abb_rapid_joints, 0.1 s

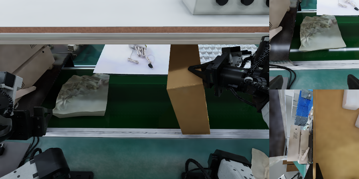R joints -17 38 44 -36 -57 49, 226 -162 281, 70 66 -27, -1 -37 -93, 3. L joints -53 8 53 -91 -41 -35, 106 284 225, 84 -2 -55, -2 -100 0, 94. Camera -158 1 559, 73 2 -68, 1 -100 -1
T_ROB_R: MoveAbsJ [-17.0,37.5,43.5,-35.6,-56.9,49.2], vmax, fine, tool0;
T_ROB_R: g_MoveTo 2.8;
T_ROB_L: MoveAbsJ [-53.2,8.3,53.0,-91.2,-41.3,-34.9], vmax, fine, tool0;
T_ROB_L: g_MoveTo 94.0;

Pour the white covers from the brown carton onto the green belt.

T_ROB_R: MoveAbsJ [-22.4,40.4,37.5,-8.4,-72.0,59.8], vmax, fine, tool0;
T_ROB_R: g_MoveTo 0.0;
